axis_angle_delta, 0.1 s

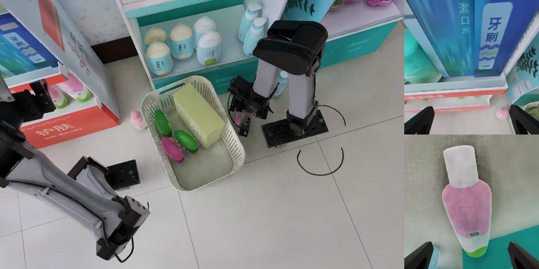R 148 -221 -115, 19 -4 -98, 49 87 6, 92. L 191 361 324, 85 0 -53, -2 -100 -2, 92. Camera -153 43 854, 25 -7 -97, -27 -96 0

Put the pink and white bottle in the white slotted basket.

right position: -0.1 0.1 -0.3; rotation: -0.47 0.43 0.77 2.0
left position: 0.0 0.0 0.0
